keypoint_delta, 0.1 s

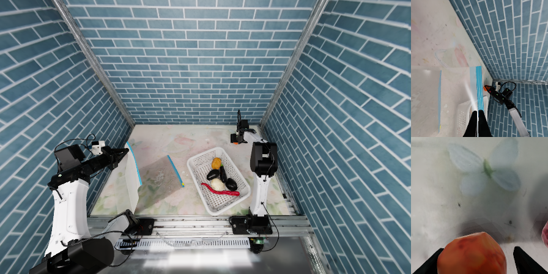R 251 766 608, 0 87 48, 100 1 -1, 76. L -388 516 341, 44 40 80, 37 -90 24, 3. Camera 801, 0 77 64, 100 -1 0

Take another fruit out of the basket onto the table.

R495455480491502491500501500 L500500500498504499502496501
